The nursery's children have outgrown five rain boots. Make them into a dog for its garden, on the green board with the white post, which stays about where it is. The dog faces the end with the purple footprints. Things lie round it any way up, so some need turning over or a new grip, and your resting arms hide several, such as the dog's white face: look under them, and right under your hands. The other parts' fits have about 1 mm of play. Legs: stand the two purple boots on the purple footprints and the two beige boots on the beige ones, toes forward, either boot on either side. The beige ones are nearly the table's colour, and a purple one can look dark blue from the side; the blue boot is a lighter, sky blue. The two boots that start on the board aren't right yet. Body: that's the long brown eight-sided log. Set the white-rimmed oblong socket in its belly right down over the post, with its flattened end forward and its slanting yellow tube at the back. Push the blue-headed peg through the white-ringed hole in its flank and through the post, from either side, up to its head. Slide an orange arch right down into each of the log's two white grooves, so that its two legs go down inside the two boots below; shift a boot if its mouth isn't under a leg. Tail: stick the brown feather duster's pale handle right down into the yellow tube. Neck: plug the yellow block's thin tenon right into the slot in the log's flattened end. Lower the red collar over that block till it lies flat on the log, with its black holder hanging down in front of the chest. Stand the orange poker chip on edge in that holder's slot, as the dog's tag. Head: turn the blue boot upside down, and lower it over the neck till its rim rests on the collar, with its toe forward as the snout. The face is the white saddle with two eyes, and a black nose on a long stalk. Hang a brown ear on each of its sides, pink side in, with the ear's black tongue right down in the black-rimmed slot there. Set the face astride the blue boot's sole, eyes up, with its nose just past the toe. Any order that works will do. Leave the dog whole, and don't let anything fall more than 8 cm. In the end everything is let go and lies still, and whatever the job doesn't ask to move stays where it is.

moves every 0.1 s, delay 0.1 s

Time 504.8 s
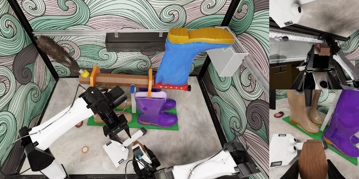C550 R504680306467536587587475543049 L490662309547580463583474549040

R487485491503496503500
R488485491503496504500
R488485492503496503500
R488485492503496504500
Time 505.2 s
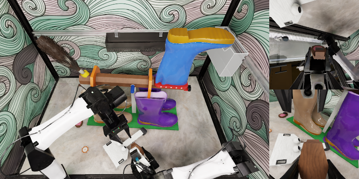C550 R502679303464535586584473546049 L490662309547580463583474549040

R489486494502497504500
R490486495501499505500
R492487496501499505500
R493487497501500505500
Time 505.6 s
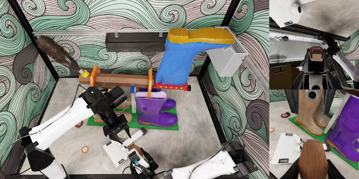C550 R501678302462534586583472548049 L490662309547580463583474549040

R494489497501500505500
R494489498501500505500
R495491498501500504500
R497494499500500503500
